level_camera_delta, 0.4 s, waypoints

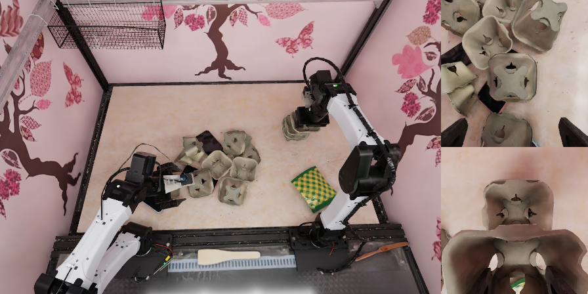R 322 758 525, -1 97 24, 100 0 4, 53. L -137 791 295, 54 77 34, 19 28 -94, 92. Camera 917, 0 87 49, 100 0 0

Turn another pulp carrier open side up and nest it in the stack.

R498514524500500500513 L513512511500499500501
